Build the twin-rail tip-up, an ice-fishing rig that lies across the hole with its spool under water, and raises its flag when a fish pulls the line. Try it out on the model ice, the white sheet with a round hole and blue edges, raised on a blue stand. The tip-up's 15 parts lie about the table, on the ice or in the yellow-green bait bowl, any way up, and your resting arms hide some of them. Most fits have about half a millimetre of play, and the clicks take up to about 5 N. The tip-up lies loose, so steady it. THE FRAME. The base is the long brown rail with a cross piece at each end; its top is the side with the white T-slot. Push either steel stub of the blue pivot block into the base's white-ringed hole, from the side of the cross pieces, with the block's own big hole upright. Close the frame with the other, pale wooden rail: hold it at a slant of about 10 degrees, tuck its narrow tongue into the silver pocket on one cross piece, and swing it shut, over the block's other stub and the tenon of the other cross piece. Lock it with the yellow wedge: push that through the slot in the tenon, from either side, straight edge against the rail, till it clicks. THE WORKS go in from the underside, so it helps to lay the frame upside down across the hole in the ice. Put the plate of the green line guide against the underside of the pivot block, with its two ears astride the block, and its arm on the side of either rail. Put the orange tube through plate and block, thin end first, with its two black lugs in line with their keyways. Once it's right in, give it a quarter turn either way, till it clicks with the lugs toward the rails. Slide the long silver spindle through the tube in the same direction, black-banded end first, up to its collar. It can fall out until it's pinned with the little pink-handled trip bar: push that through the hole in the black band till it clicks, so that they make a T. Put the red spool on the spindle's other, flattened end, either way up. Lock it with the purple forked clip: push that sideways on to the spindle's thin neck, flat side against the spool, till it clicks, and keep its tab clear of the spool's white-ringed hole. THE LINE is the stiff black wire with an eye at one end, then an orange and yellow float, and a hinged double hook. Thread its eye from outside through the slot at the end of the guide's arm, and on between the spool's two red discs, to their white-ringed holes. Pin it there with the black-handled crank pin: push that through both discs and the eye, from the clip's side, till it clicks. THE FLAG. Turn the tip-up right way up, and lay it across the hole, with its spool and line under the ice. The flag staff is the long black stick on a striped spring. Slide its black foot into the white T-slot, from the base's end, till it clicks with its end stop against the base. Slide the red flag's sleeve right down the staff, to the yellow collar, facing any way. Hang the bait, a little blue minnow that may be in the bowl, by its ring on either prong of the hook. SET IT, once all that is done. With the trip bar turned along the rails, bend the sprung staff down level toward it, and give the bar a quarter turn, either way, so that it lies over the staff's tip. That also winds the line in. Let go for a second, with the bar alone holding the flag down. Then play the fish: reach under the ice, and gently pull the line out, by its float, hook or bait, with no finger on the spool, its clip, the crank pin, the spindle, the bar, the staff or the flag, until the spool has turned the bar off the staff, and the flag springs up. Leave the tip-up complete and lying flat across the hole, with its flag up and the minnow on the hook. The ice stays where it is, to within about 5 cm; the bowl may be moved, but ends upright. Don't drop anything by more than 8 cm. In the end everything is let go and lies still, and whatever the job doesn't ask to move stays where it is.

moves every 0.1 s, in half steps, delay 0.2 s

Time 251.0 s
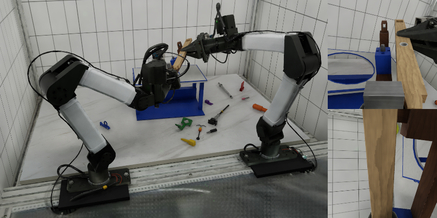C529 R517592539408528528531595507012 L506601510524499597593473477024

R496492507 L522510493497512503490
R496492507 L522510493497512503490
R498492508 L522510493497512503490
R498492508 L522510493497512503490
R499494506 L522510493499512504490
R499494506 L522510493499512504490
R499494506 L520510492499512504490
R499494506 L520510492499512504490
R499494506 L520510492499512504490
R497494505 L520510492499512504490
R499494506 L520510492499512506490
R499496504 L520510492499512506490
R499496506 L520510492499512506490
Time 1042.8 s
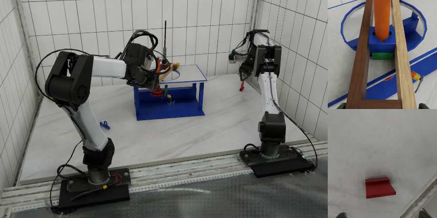C529 R603650609486595528553483583065 L486620527528553580594502466063

L498490534506512493490
L493488531505520495490
L493486531507526495490
L495486532507532495490
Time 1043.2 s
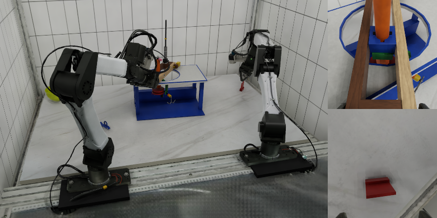C529 R603650609486595528553483583065 L486620531531553579593501463063

L497486530507538495490
L499486531507544495490
L504486530507550495490
L508486526505554495490
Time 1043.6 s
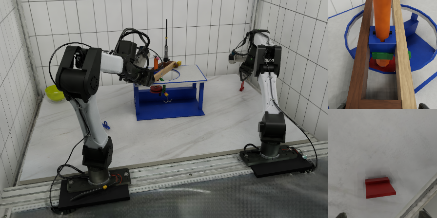C529 R603650609486595528553483583065 L481621537539553575589501454063

L513486523505560495490
L518486518506564493490
L522488513506566493490
L525488508504568493490
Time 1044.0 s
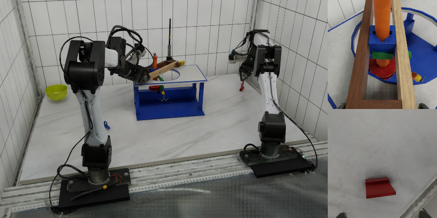C529 R603650609486595528553483583065 L477620546552554566578502437063

L526488504502568490490
L527490498500568490490
L529492490499566487490
L529494480497562487490
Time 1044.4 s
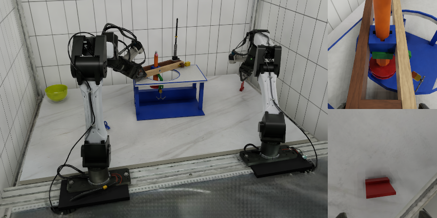C529 R603650609486595528553483583065 L475620554565555552561504421063

L528494474495558485490
L526496467493552484490
L524496464492548482490
L523502460490542481490
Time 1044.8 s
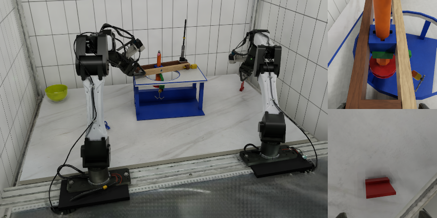C529 R603650609486595528553483583065 L476620558574556537541507409063

L522506458488536481490
L520506455488528481490
L518502457487522483490
L517502461487516483490
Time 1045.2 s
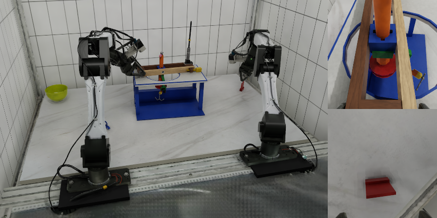C529 R603650609486595528553483583065 L477621558579555526526507404063

L516504467487512483490
L514506472487508483490
L514508474487508483490
L514508474487506483490
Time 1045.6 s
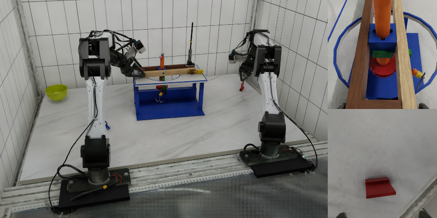C529 R603650609486595528553483583065 L477621556580555523522508403063

L514508474486506482490
L514508474486506482490
L512508474485506484490
L514508474485506484490
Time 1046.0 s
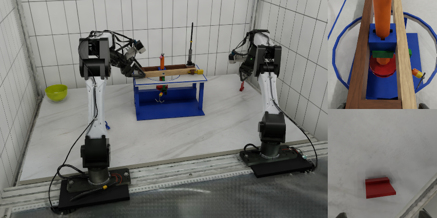C529 R603650609486595528553483583065 L477621556580555523522508403063

L514506474485506484490
L514506476486506482490
L512506476487506483490
L512506476487506483490
L514506476487506483490
L514506474485506484490
L514506474485506484490
L512506474485506484490
L512506476487506483490
L512506476487506483490
L514506476487506483490
L514506476485506484490
L514506474485506484490
L514506476485506484490
L512506476487504483490
L512506476487504485490
L512506476485506484490
L512504476485504484490
L512504476487504485490
L511504478487504485490
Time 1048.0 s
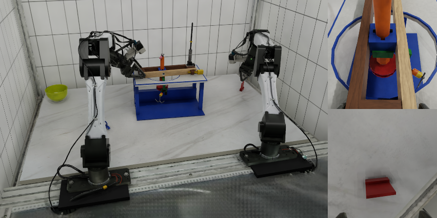C529 R603650609486595528553483583065 L477621556581555522522507403063

L512504476485504484490
L512504476485504484490
L512504474485504484490
L512504474485504484490
L512504476485504484490
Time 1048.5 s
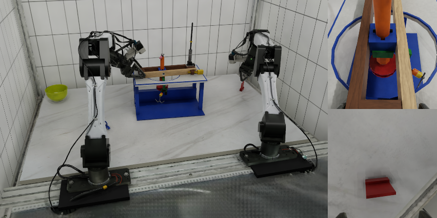C529 R603650609486595528553483583065 L477621556581555522522507403063

L512504474485504484490
L512504474485504484490
L512504476485504484490
L512504476485504484490
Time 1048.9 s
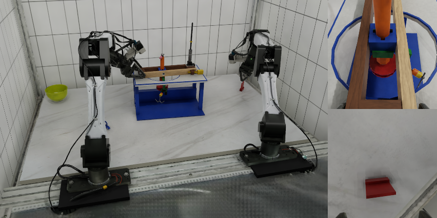C529 R603650609486595528553483583065 L477621556581555522522507403063

L512504476485504484490
L512502472484504490490
L513498468482504496490
L512494472484504496490
L510490476486502497490
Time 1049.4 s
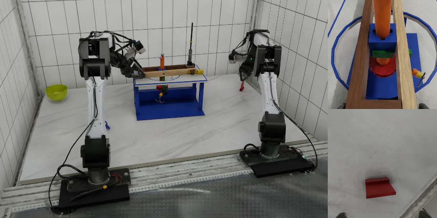C529 R603650609486595528553483583065 L477621555581555522522506403063

L509494479489502495490
L510496484491504494490
L510496484491504494490
L510496484491504494490
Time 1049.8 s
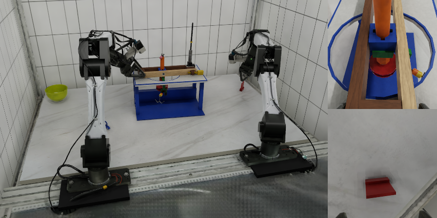C529 R603650609486595528553483583065 L477621554580556521522504403063

L509500486493502494490
L511502488493502494490
L511504488493502494490
L509506486493502494490
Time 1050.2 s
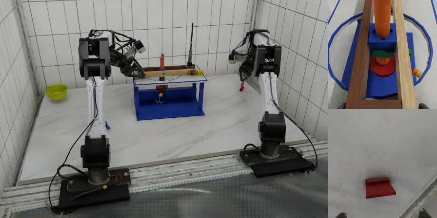C529 R603650609486595528553483583065 L477620554580557520522503402063

L509510486491504494490
L509512486491504494490
L509512486491502494490
L509512486493502494490
L509512486491502494490
L509510486491502494490
L509508486493502496490
L509508486493502496490
L509508486493502494490
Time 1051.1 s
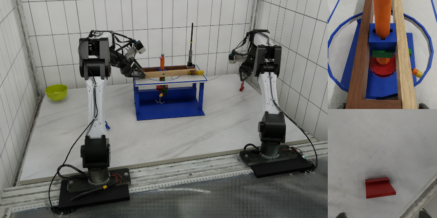C529 R603650609486595528553483583065 L477621554581556520522503402063

L509508486493502494490
L510508484493502496490
L508506483491502496490
L507506485491502496490
L508506483493502496490
L507506485493502496490
L507506485493502496490
L508506483493502496490
L508506483493502496490
L508506483491502496490
L508506483491502496490
L507506485493502496490
L507506485493502496490
L507506485493502496490
L508506483493502496490
L508506483491502496490
L508506483491502496490
L508506483493502496490
L507506485493502496490
L507506485493502496490
L507506485493502496490
L508506483491502496490
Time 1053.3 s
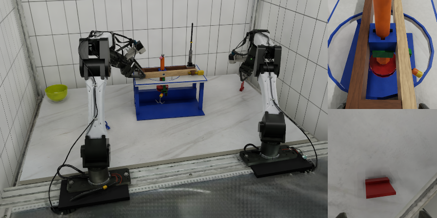C529 R603650609486595528553483583065 L477621554581556520522503402063

L507506485493502496490
L508506483493502496490
L507506485493502496490
L508506483491502496490
